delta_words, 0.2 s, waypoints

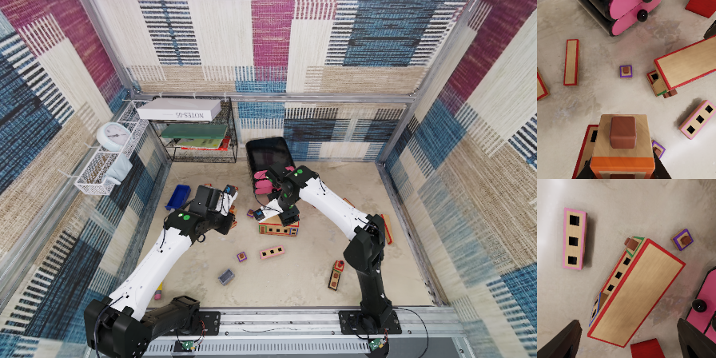R 45 750 431, -19 98 6, -45 -14 88, 85. L -137 716 398, 28 81 51, 88 -1 -48, 31. Camera 911, 1 78 63, 100 -1 0

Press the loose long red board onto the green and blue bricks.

R left 3 down 22 away 4 tipaway 9 ccw 16 tipright 4 close 60 L left 9 down 9 away 39 tipnear 1 ccw 5 tipleft 2 close 31
